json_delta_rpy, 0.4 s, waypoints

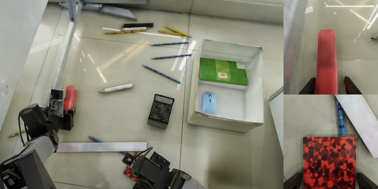R 143 55 17, 18 33 -93, 88 -48 0, 91. L 354 362 26, 73 -8 -68, -10 -100 1, 50. Camera 105 64 845, 37 2 -93, 6 -100 0

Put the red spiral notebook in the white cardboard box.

{"right": {"position": {"x": 0.6, "y": 1.1, "z": 0.2}, "grip": 1.00}, "left": {"position": {"x": 2.9, "y": 1.2, "z": 3.6}, "rotation": {"roll": 0.7, "pitch": -0.5, "yaw": 0.2}}}
